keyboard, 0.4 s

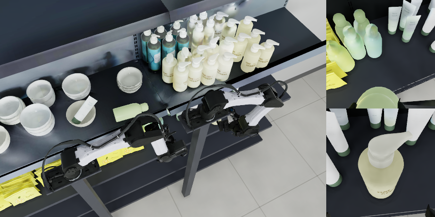R 368 1467 857, -31 56 77, 93 1 36, 91. L 10 1340 666, -3 61 79, 100 -1 5, 37. Camera 1116, 0 84 54, 100 0 0

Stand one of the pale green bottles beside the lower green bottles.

L> d3 f35 w48 k1 e2 x37
